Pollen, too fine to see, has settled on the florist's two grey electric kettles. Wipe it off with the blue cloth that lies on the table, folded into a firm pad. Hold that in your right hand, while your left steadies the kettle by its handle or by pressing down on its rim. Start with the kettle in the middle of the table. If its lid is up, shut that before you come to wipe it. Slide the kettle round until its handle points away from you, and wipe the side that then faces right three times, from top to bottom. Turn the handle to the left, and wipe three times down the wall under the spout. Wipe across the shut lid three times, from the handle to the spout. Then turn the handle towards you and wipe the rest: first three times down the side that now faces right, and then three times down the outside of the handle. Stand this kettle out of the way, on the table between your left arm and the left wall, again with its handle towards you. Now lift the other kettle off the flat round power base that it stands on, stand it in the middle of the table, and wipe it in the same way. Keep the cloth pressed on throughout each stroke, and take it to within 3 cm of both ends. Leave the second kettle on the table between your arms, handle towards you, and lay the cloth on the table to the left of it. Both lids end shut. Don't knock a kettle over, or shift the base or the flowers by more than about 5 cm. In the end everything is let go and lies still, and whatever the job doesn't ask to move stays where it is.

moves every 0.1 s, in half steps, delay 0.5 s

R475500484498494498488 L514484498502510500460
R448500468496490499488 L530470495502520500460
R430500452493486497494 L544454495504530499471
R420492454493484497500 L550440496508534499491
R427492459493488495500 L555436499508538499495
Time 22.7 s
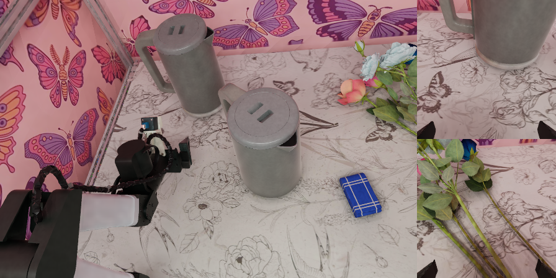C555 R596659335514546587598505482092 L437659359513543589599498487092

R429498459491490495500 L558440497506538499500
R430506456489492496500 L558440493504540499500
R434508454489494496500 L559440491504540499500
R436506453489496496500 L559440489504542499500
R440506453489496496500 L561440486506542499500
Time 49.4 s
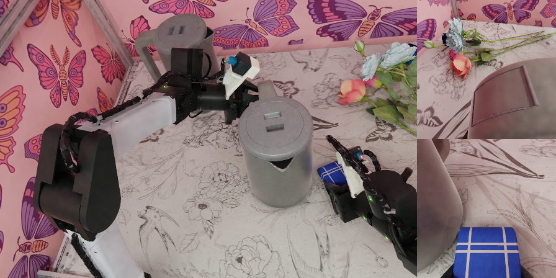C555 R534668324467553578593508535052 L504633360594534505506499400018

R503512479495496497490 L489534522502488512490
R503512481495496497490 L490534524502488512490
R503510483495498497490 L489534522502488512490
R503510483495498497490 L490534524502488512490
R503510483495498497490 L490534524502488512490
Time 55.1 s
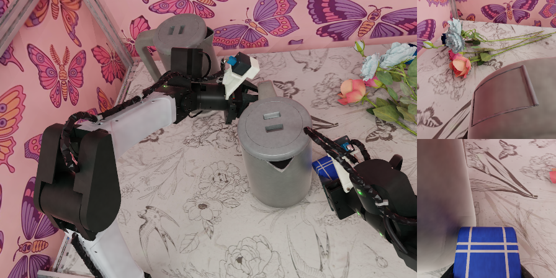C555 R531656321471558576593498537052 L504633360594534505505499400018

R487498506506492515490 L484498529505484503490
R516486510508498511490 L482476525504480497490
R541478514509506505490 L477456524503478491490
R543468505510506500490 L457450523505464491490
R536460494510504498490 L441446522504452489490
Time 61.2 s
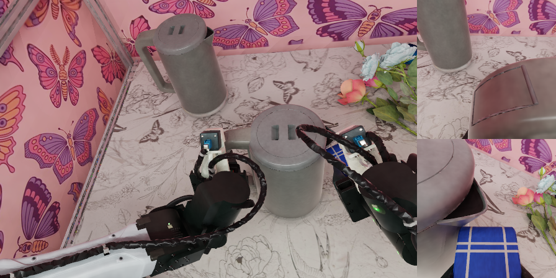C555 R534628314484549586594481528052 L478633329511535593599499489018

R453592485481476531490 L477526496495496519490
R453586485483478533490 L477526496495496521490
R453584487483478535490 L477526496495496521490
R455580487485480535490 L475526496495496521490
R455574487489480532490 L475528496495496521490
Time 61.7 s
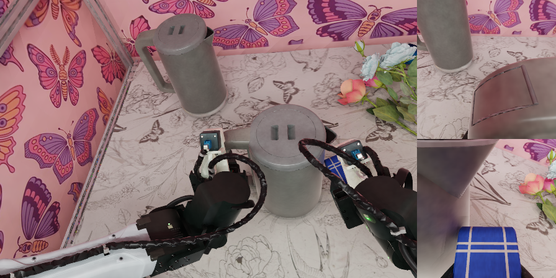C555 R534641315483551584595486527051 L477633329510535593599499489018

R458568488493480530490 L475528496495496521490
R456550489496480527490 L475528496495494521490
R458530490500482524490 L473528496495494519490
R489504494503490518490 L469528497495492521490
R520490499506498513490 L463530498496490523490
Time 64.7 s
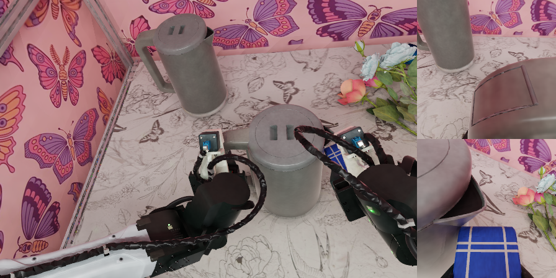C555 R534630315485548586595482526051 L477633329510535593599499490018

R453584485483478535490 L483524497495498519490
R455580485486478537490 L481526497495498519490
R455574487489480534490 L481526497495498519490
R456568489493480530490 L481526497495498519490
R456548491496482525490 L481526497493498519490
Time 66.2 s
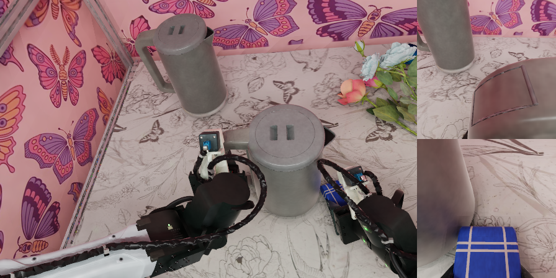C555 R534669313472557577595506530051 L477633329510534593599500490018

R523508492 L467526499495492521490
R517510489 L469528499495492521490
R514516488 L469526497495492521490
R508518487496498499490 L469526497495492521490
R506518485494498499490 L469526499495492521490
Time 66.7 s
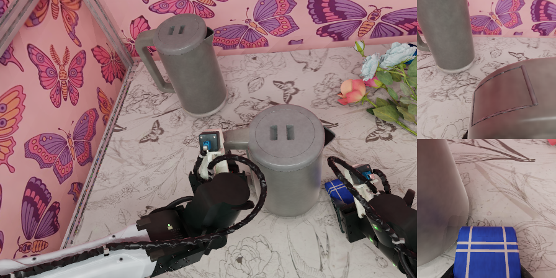C555 R537667314472555579595507529051 L477633329510534593599500490018

R508518485494498499490 L467526499495492521490
R508518487 L467526499495492521490
R508518487 L469526497495492521490
R506516487 L469526497495492521490
R508518487 L469526497495492521490
R508518487 L467526499495492521490
R508516487 L469526499495492521490
R506516487 L469526499495492521490
R506516487 L469526497495492521490
R506516487 L469526497495492521490
R506516487 L469526497495492521490
R506516487 L467526499495492521490
R506516487 L467526499495492521490
R508516487 L467526499495492521490
R508516487 L469526497495492521490
R508516487 L469526497495492521490
R506516487 L469526497495492521490
R506516487 L469526499495492521490
R504514489 L469526499495492521490
R504512489 L469526499495492521490
R504512489 L469526497495492521490
R504512489 L469526497495492521490
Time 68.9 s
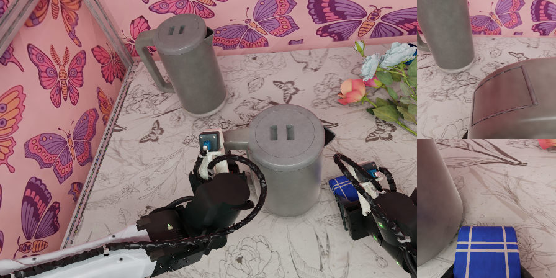C555 R538666315473554580596506528051 L477633329510534593599500490018

R505482491499498496490 L467528497495492521490
R507452493503498493490 L467528495495492519490
R508424497509500491490 L465528495495492519490
R509440503506502489490 L465528495495492519490
R506448501503502481490 L465528495495492519490
R505452495500502476490 L467528495493492519490
R505432495504502473490 L467526495493492519490
R506440499507502479490 L467526495493492521490
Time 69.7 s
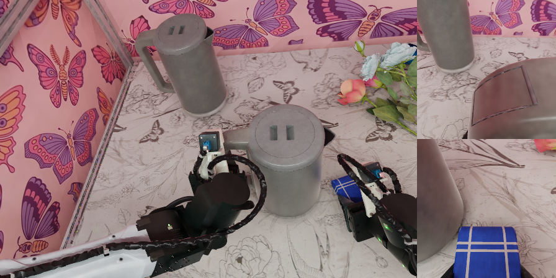C555 R539659314473551581596506528051 L477633329510534593599500490019

R502444500504504477490 L467526495493494521490
R497448496502504475490 L467526495493492519490
R488428500504504477490 L467526495493492519490
R494438503505504483490 L469526495493494519490
R480448503502502489490 L471526495493494519490
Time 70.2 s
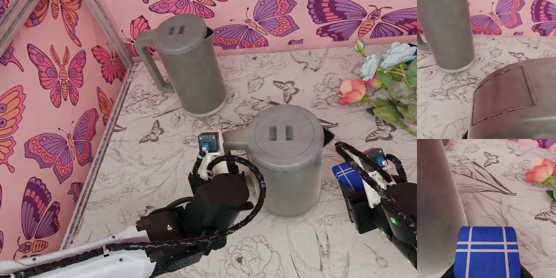C555 R538643314476547585596497529051 L477633329510534593599499490019

R466460501499500494490 L475526494493496517490
R445474499498492500490 L483526493492500515490
R439488498497486509490 L491524491492502513490
R441518495498484514490 L489524492492502513490
R444544495498482514490 L487524492492500515490
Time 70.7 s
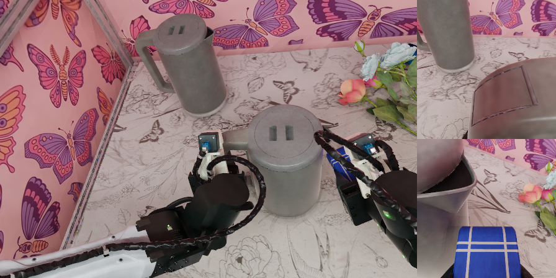C555 R535632314479547586595487530051 L477633329510534593599499490018

R446570492493480517490 L487524492492500515490
R447588488487476520490 L485524492492500515490
R449588488484476525490 L485524494492500515490
R452584489484476529490 L485524494492500515490
R452578491485480533490 L485524494492500515490
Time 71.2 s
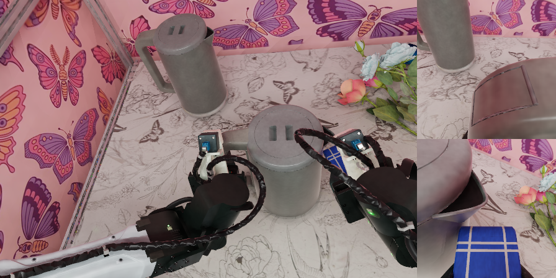C555 R533631315485547587595483526051 L477633329509534593600499490018

R452574493487480534490 L483524495492500515490
R453570495489482534490 L483524495492500515490
R455566497490482536490 L483524495492500515490
R455558497493484533490 L483524495492498515490
R455554499497484531490 L481524495492498515490
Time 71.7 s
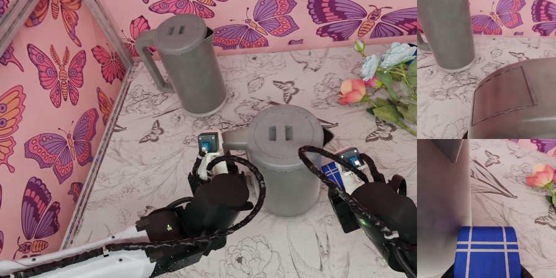C555 R533650314481553582595490529051 L476633329509534593600499490018

R456534501502486526490 L483524495494498515490
R456520501504484524490 L483524495494498515490
R489492506509494517490 L477524496495496517490
R519484507508500511490 L473524496495494519490
R546484507507506505490 L469526497495492521490
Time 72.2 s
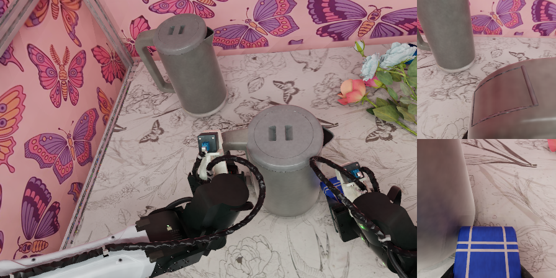C555 R534665313476558578596501529051 L476633329509534593600499490018

R543456501504498501490 L469526497495494519490
R530430495502488498490 L471526496495494519490
R514416488499478494490 L473526496495494519490
R505454483493480491490 L473526494495496519490
R504472477486478486490 L473526494495496519490
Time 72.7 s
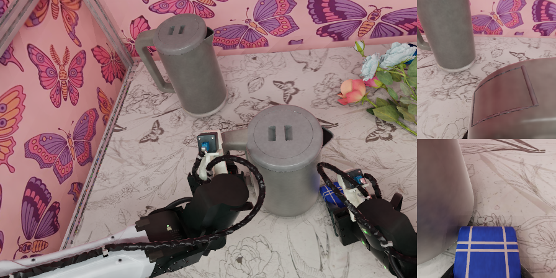C555 R535670313473556578595506529051 L476633329509534593600499491018

R505478469479476485490 L473526494495496519490
R507448470484476486490 L473526494495496519490
R501454480491480491490 L473526494495496519490
R498458476489478492490 L473526494495496519490
R500464472484478488490 L473526494495496519490
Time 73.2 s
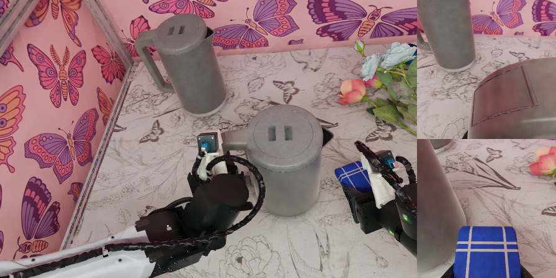C555 R540653315468549581594506533051 L476633329509534593600499491018

R502440471486476490490 L473526494495496519490
R497446480493480495490 L473526494495496519490
R494448477491480495490 L473526494495496519490
R490454473487476492490 L473526494495496519490
R488432476487474492490 L473526494495496519490
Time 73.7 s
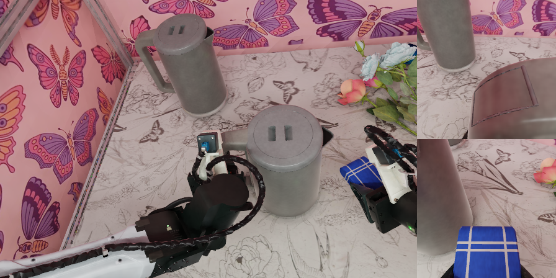C555 R542643312463555575591503542051 L476633329509534593600499491018

R489446483491480495490 L473526494495496519490
R483454482489478494490 L473526494495496519490
R476462479484474490490 L473526494495496519490
R471440484486470490490 L473526494495496519490
R458428490489466492490 L473526494495496519490
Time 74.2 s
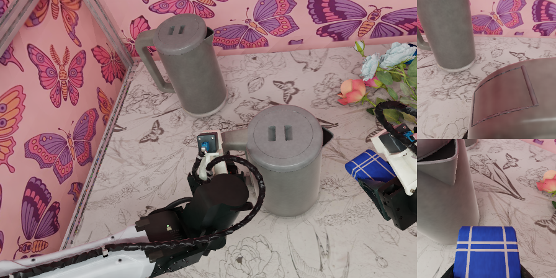C555 R542629309458558570586501551051 L476633329509534593600499491018

R448438494486462490490 L473526494495496519490
R441452497484462488490 L473526494495496519490
R429470501482460489490 L473526494495496519490
R422482504484460488490 L473526494495496519490
R417490511484462488490 L473526494495496519490
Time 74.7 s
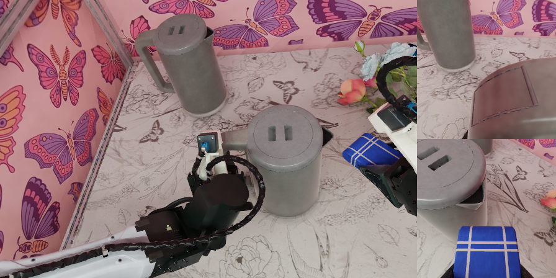C555 R539611309451560563578499563051 L476633329509534593600499491018

R415500515484464490490 L473526494495496519490
R414506520487466492490 L473526494495496519490
R420512519487470492490 L473526494495496519490
R439512510489476494490 L473526494495496519490
R448512506491480495490 L473526494495496519490
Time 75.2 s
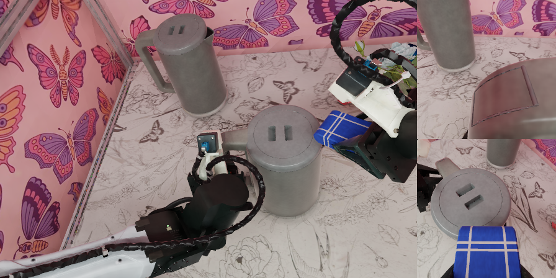C555 R527602313444567549564498577051 L476633329509534593600499491018

R456512503491482497490 L473526494495496519490
R454512503491482497490 L473526494495496519490
R458516505491484497490 L473526494495496519490
R464516500489486498490 L473526494495496521490
R469514499491488497490 L473526494495496519490
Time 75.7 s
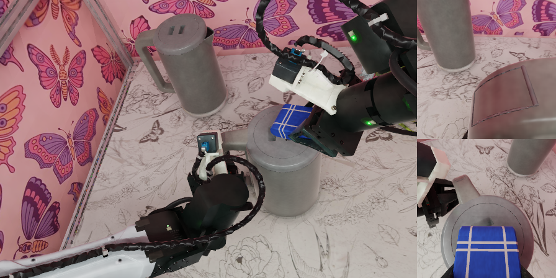C555 R513602319441572536551498586051 L476633329509534593600499491018

R471510496492488499490 L473526494495496519490
R473512496492488499490 L473526494495496519490
R473514496492488499490 L473526494495496519490
R471516498492488499490 L473526494495496519490
R477514494492490499490 L473526494495496519490
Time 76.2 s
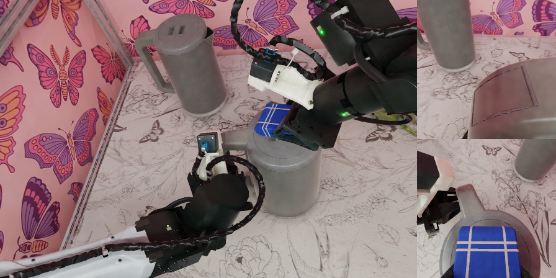C555 R507603322440574532545498589051 L476633329509534593600499491018

R481512493492492499490 L473526494495496519490
R486512490492492499490 L473526494495496519490
R486510490492494501490 L473526494495496519490
R486512490492494501490 L473526494495496519490
R486512490492494501490 L473526494495496519490
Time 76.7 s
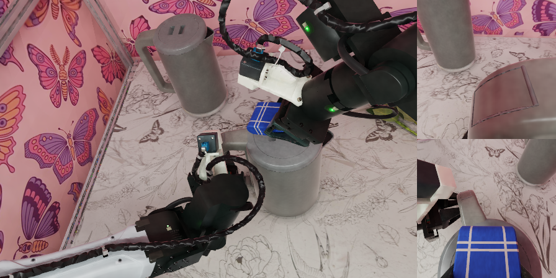C555 R503603324440574530542498591051 L476633329509534593600499491018

R487512492492494501490 L473526494495496519490
R486512490492494501490 L473526494495496519490
R489512492492494501490 L473526494495496519490
R489512492492494501490 L473526494495496519490
R489512492492494501490 L473526494495496519490
R487512492492494499490 L473526494495496519490
R489514492492494499490 L473526494495496519490
R489512492492494499490 L473526494495496519490
R491510491494496501490 L473526494495496519490
R491508493494496501490 L473526494495496519490
R491508493494496501490 L473526494495496519490
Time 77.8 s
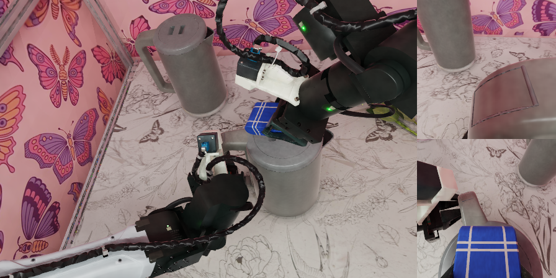C555 R503603324440575529541498591051 L476633329509534593600499491018

R491508493494496501490 L473526494495496519490
R491508493496496501490 L473526494495496519490
R491508493496496501490 L475526494495496519490
R491508493496496501490 L473526494495496519490
R491508495496496501490 L473526494495496519490
R493508495496496501490 L473526494495496519490
R493508495 L473526494495496519490
R493508497 L473526494495496519490
R493508497 L473526494495496519490
R493508497 L473526494495496519490
R493508497 L475526494495496519490
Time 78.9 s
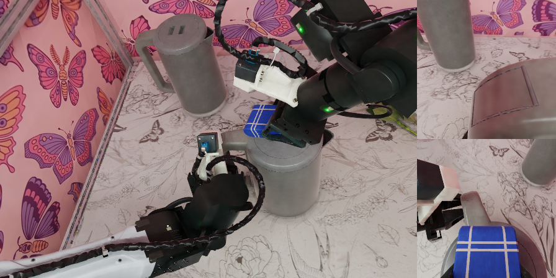C555 R502604323440575527540500591051 L476633329509534593600499490018

R493508497 L473526494495496519490
R495508497 L473526494495496519490
R498506498 L473526494495494519490
L473526494495496519490
L473526494495496519490
L473526494495494519490
R503532491495502497490 L475518496497494517490
R504562485493502495490 L475510498498494512490
R506556485495502495490 L474510500498494512490
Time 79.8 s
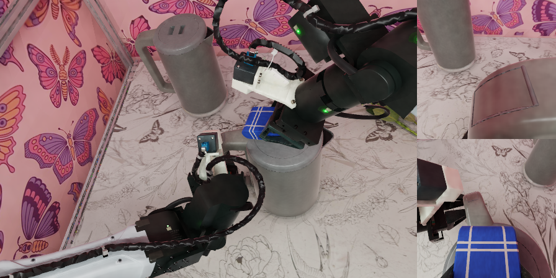C555 R501604323439575525539501592051 L476633329509534593600499490018

R520544485494504491490 L475510498498494512490
R535562478483506480490 L475510498498494512490
R565560478481506481490 L475510498498494512490
R595558473480508479490 L475510498498494512490
R590556469478508479490 L475510498498494512490
R604552469478510477490 L475510498498494512490
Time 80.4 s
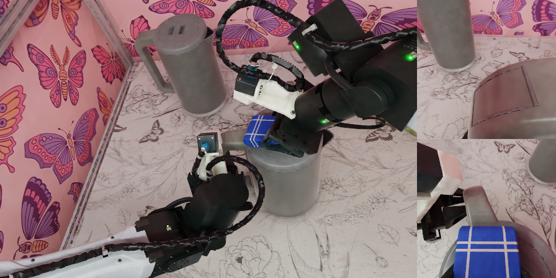C555 R501609322438575525538501592051 L476633329509534593600499490018

R610550468478508477490 L475510498498494512490
R620548467478508479490 L478510499498494512490
R626546466478508479490 L478510499500494512490
R604544465478506479490 L478510499500494512490
R583542464481506481490 L478510499500494512490
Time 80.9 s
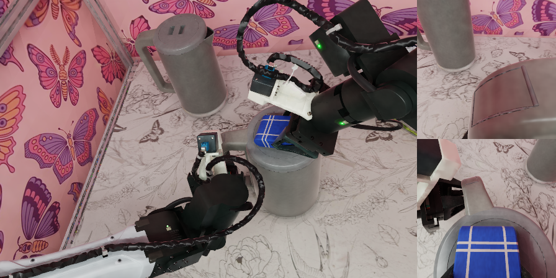C555 R507610321437573525537500593051 L476633329509535593600499490018

R548514470486502488490 L478510499500494512490
R526484476493500495490 L478510499500494512490
R512462484498500500490 L478510499500494512490
R479458493 L480510501500494512490
R448464502 L480510501500494512490
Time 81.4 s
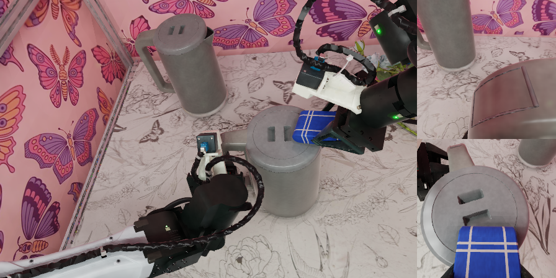C555 R522609321438574526539501592051 L476633329509535593600499490018

R426480504 L480510501500494512490
R446496503493506497490 L480510501500494510490
R451508510495510497490 L480510501500494512490
R450514516499512496490 L480510501500494512490
R432516521502512498490 L480510501500494512490
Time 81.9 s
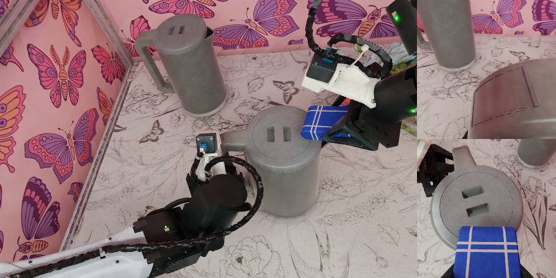C555 R523604320438574526538500593051 L476633328509535593600499490018

R445508521504510499490 L480510501500494512490
R467522521504512497490 L480510501500494512490
R487536522501514496490 L480510501500494510490
R510552513496514490490 L482510501500494510490
R527568502489512483490 L482510501500494510490
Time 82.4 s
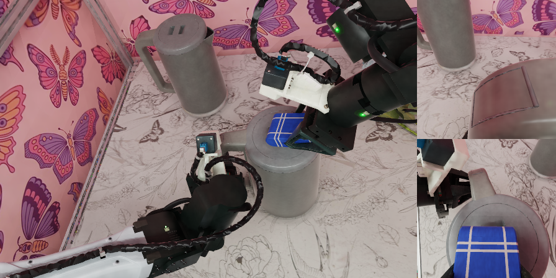C555 R509606318438576520535503594051 L476633328509535593600499490018

R564566492485512480490 L482510501500494510490
R595562487482512478490 L482510501500494510490
R590562482480512477490 L482510501500494510490
R606556479480514475490 L482510501500494510490
R613556474478512475490 L482510501500494510490
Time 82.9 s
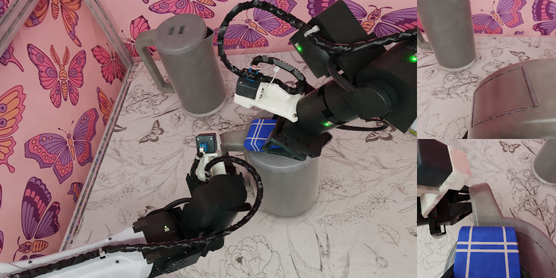C555 R501609320437574523536502593051 L476633328509535593600499490018

R625552470478510475490 L482510501500494510490
R630548467478510477490 L482510501500494510490
R608548465478508477490 L482510501500494510490
R585548464478506479490 L482510501500494510490
R550518470486502486490 L482510501500494510490
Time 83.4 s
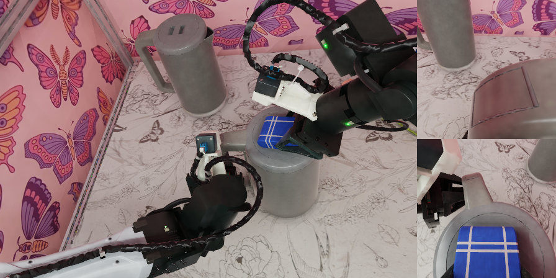C555 R508610321436573525536500593051 L476633328509535593600499490018

R529490477491502493490 L482510501500494510490
R515462481498500498490 L482510501500494510490
R482458491 L482510501500494510490
R452462502 L482510501500494510490
R428480505 L482510501500494510490
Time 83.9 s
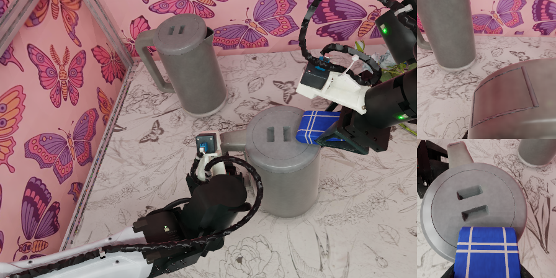C555 R523609321437574525538501592051 L476633328509535593600499490018

R448498504493506495490 L482510501500494510490
R453510509495512495490 L482510501500494510490
R452516514497514496490 L482510501500494510490
R434518519500512498490 L482510501500494510490
R446510519502510500490 L482510501500494510490
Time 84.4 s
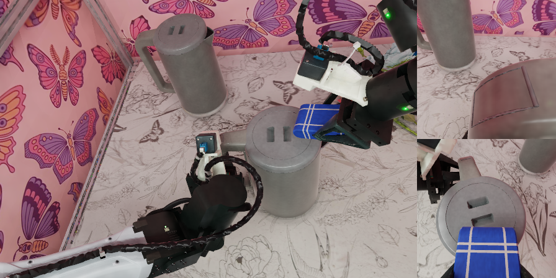C555 R519603319436573525536500593051 L476633328509535593600499490018

R467524523504512497490 L482510501500494510490
R485536521503514495490 L482510501500494510490
R512552512496514490490 L482510501500494510490
R532568499489512481490 L482510501500494510490
R571566491485512480490 L482510501500494510490
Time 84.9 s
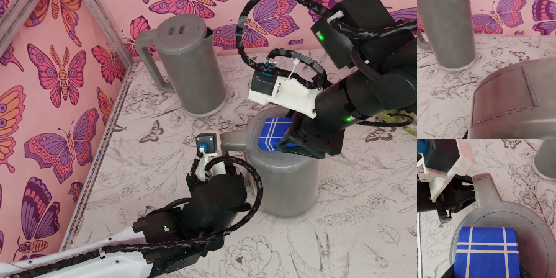C555 R504608318438576519534504594051 L476633328509535593600499490018

R599562486482512478490 L482510501500494510490
R616560480480512477490 L482510501500494510490
R632554477478514475490 L482510501500494510490
R633552469478510475490 L482510501500494510490
R618550467478508477490 L482510501500494510490
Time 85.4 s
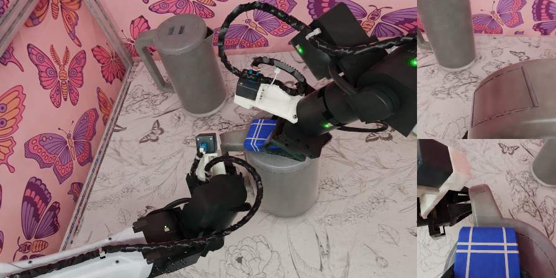C555 R501609320437574523536501593051 L476633328509535593600499490018

R600550466478508477490 L482510501500494510490
R583548464478506479490 L482510501500494510490
R560530468483504482490 L482510501500494510490
R544516473486504486490 L482510501500494510490
R530506475488504490490 L482510501500494510490
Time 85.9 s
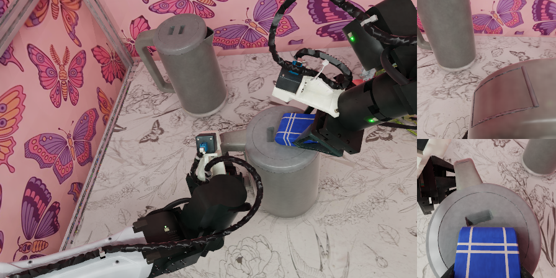C555 R516610321437573525538501592051 L476633328509535593600499490018

R525498480491504491490 L482510501500494510490
R520492485495504493490 L482510501500494510490
R517486491497504494490 L482510501500494510490
R512482498502504498490 L482510501500494510490
R510480500 L482510501500494510490
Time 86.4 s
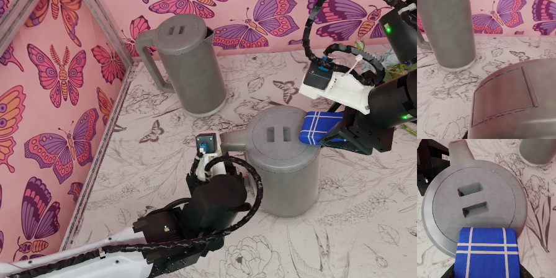C555 R524609320438574525538501592051 L476633328509535593600499490018

R509482503502502500490 L482510501500494510490
R507480503 L482510501500494510490
R507486503 L482510501500494510490
R508494501 L482510501500494510490
R508500499 L482510501500494510490
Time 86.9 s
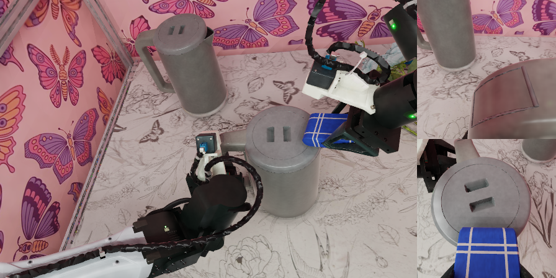C555 R525608318438575523538503592051 L476633328509535593600499490018

R508498499 L482510501500494510490
R508498501 L482510501500494510490
R506498501 L482510501500494510490
R506498501 L482510501500494510490
R506498501 L482510501500494510490
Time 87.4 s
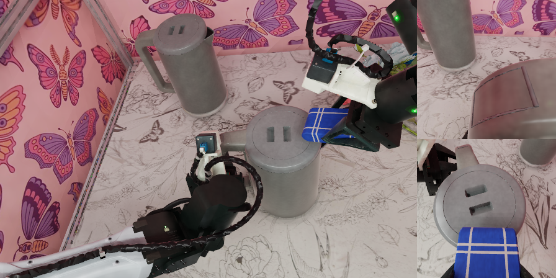C555 R525605319438575524538502593051 L476633328509535593600499490018

R506498501 L482510501500494510490
R506498501 L482510501500494510490
R507498503 L482510501500494510490
R504498501 L482510501500494510490
R504498501 L482510501500494510490
L482510501500494510490
L482510501500494510490
R530488497 L492490503504494497490
R558478493 L503472508507496483490
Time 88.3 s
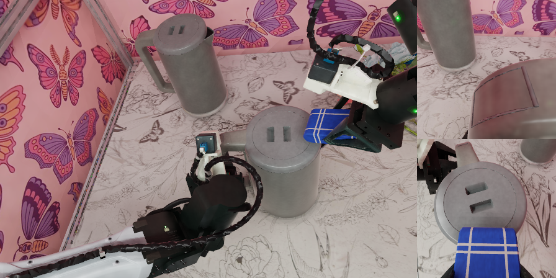C555 R525605318438575523538502592051 L476633328509535593600499490018

R553478492 L503470508507494481490
R536492486507512503490 L516450512511496468490
R520508483511524506490 L527430514517496453490
R520516483515536508490 L527432514517496453527
R522510501522546509490 L525434514515496455527
R523508517526552508490 L525434514515496453522
R524512525526556510490 L529426516518494449500
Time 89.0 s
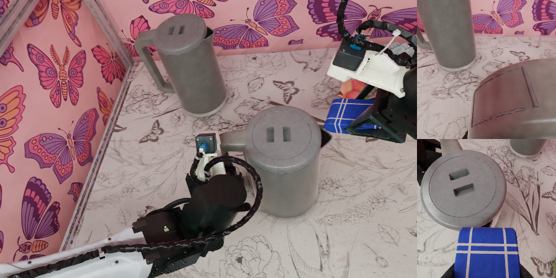C555 R534604320441576527543501590051 L475633328509535593600499490018

R522510527526552508490 L528416487518494447500
R521504529524548508490 L526406459520496444500
R519498529524544508490 L522396436520494444500
R515494528522534509490 L519400452519490440500
R516502524524540508490 L513406482511496452527
